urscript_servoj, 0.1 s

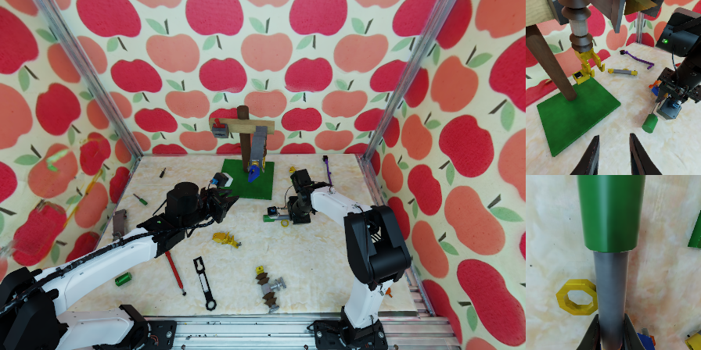R joints 18 106 70 -39 -8 -80, 366 -168 46, 22 20 -96, 96 11 24, 20. L joints -34 79 49 7 8 9, 343 45 221, 69 -62 -37, -70 -71 -10, 29. Camera -59 -56 798, 65 0 -76, 0 -100 0
servoj([0.3086, 1.8566, 1.2250, -0.6748, -0.1311, -1.3969]) # right
rq_move(203) # right
servoj([-0.5972, 1.3778, 0.8575, 0.1284, 0.1353, 0.1525]) # left
rq_move(177) # left

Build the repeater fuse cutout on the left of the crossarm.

servoj([0.2837, 1.7863, 1.1305, -0.3963, -0.3315, -1.3377]) # right
rq_move(255) # right
rq_move(179) # left
